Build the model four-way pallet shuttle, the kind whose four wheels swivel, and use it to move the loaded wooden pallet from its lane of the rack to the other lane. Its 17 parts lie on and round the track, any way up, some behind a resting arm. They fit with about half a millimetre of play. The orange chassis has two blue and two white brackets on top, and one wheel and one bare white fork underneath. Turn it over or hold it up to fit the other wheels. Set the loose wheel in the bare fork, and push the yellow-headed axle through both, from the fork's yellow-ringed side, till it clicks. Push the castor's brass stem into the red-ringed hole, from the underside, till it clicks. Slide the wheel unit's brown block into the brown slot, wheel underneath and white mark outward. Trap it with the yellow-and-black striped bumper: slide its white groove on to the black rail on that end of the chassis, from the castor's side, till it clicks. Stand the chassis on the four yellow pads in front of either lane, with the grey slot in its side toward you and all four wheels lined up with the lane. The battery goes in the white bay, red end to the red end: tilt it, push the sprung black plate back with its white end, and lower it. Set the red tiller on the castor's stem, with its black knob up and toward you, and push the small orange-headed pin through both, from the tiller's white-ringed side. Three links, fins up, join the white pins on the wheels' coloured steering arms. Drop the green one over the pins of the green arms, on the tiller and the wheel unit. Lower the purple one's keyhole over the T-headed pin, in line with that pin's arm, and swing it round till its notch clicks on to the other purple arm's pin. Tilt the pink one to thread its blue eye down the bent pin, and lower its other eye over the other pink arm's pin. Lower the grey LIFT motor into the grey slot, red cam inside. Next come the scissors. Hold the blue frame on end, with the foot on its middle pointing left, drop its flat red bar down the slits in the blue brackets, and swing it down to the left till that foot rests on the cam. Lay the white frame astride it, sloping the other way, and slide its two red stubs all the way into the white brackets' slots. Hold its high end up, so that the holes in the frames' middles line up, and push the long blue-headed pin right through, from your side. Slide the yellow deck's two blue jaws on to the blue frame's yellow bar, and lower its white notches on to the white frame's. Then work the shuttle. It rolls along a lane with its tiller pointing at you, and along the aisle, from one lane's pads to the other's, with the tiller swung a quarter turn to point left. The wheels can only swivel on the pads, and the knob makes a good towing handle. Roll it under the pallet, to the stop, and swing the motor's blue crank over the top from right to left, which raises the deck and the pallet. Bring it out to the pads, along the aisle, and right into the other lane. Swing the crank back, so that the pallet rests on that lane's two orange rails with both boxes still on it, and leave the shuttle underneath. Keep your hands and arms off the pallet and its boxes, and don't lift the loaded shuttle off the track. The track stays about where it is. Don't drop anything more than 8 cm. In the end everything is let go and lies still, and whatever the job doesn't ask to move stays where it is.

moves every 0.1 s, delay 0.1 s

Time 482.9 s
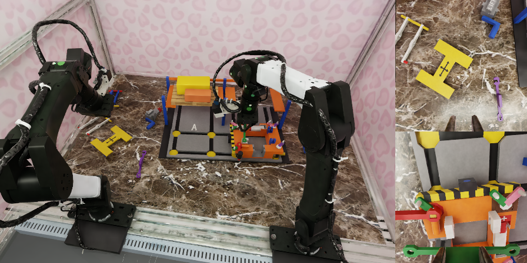C547 R541655397499600504512496599031 L428636395506591541599501484015

R482502500497494501490
R483503500497494502490
R485503500497494502490
R488500500498495502490
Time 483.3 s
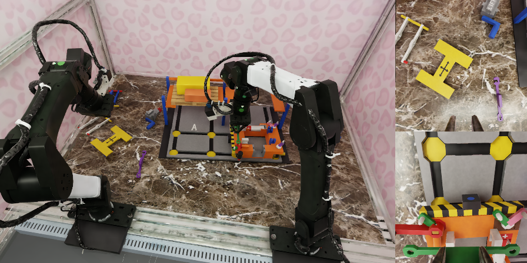C547 R536658397500600501507499600031 L428636395506591541599501484015

R491500501498497502490
R494502500499497502490
R495504500499498502490
R495506500499498502490
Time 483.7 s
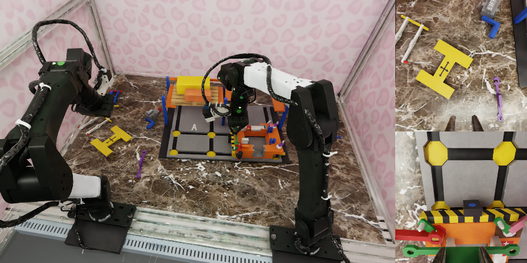C547 R535659397500600501505499600031 L428636395506591541599501484015

R495507500499498502490
R495505499499498502490
R495503499499498502490
R496502499499498502490
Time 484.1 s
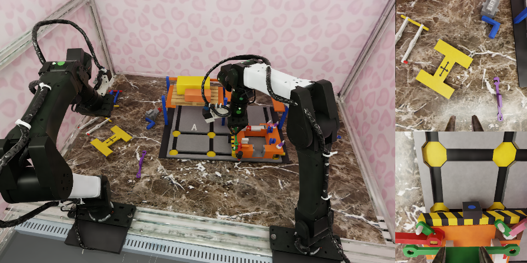C547 R535660398500600501505499600031 L428636395506591541599501484015

R496502499498498502490
R496502499498498502490
R496502499498498502490
R497500499
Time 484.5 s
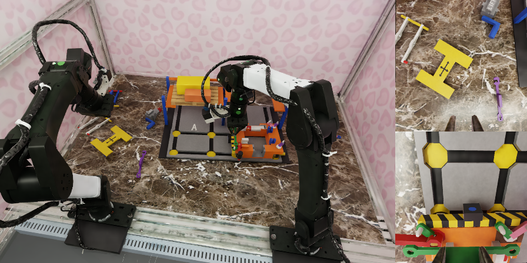C547 R535661397500600500504500600031 L428636395506591541599501484015

R498499500
R499498501
R500498501
R500498501
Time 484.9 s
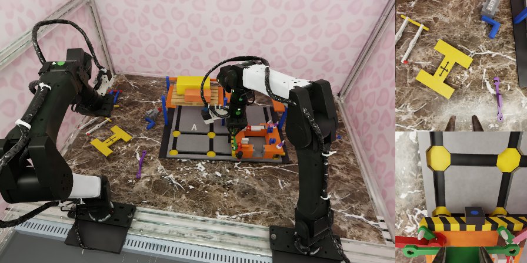C547 R534661397498600499503501600031 L428636395506591541599501484015

R500498501
R501498501
hold
hold
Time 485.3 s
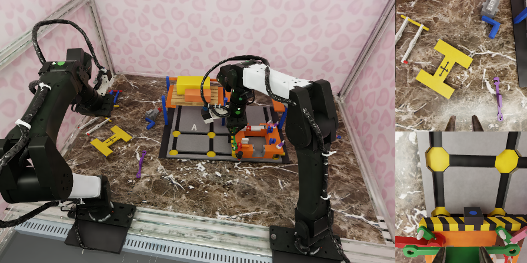C547 R534661397498600500503500600031 L428636395506591541599501484015

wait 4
R502502502500501500490
R504503503500502500490
R503504502
R502505502
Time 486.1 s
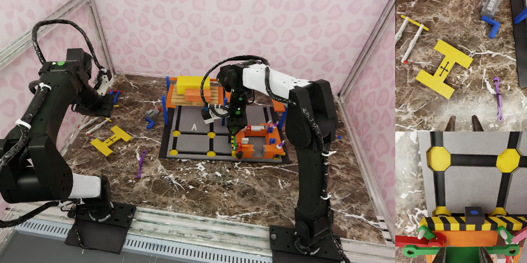C547 R534661397498600499503501600031 L428636395506591541599501484015

R501506502
R501508501
R500509501
R501510501
R501509500
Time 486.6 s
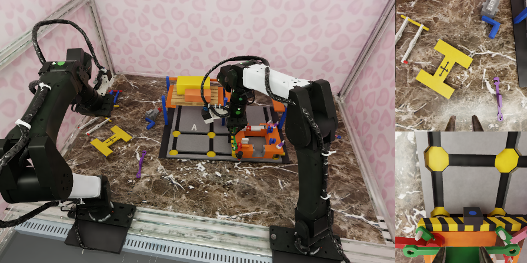C547 R534661398498600499503501600031 L428636395506591541599501484015

R502509499
R502508499
R502507499
R502506499
